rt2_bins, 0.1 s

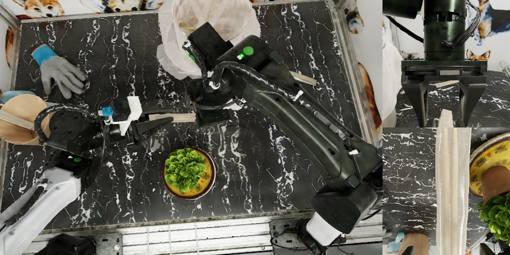R 307 -16 183, -10 38 -92, -97 -23 1, 53. L 293 46 243, 20 -98 -1, -98 -20 2, 19. Camera 136 0 746, 24 -1 -97, -7 -100 -1

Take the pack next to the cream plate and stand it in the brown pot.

0 128 128 128 128 128 127 102 128 128 128 128 128 128 255
